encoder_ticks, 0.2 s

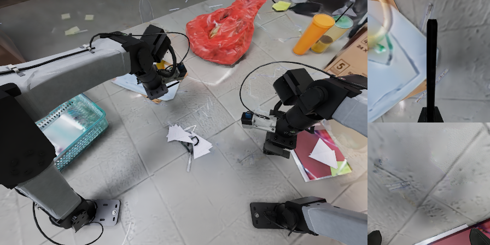R joints 11 81 58 -68 1 -57, 221 -270 95, -2 -3 -100, 93 -37 0, 92. L joints -29 114 94 -53 -5 37, 402 104 102, 30 -7 -95, -87 -43 -24, 7. Camera 58 7 558, 43 0 -90, 2 -100 0
2174,2973,2708,1277,2065,1396,92,1720,3347,3120,1449,1994,2467,7

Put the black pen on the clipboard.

2276,3034,2750,1277,2075,1497,92,1758,3414,3181,1460,2003,2613,3
